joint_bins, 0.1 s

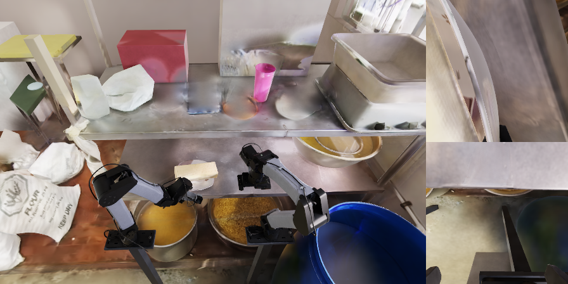R joints 26 60 53 -74 5 26, 164 -238 151, 18 1 -98, 1 -100 0, 92. L joints -59 88 27 14 -33 72, 250 79 48, 76 -21 -62, -51 39 -77, 5. Camera -429 -40 1036, 71 -2 -70, -3 -100 0

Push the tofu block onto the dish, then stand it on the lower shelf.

128 128 128 128 128 128 255 130 133 129 132 130 130 0
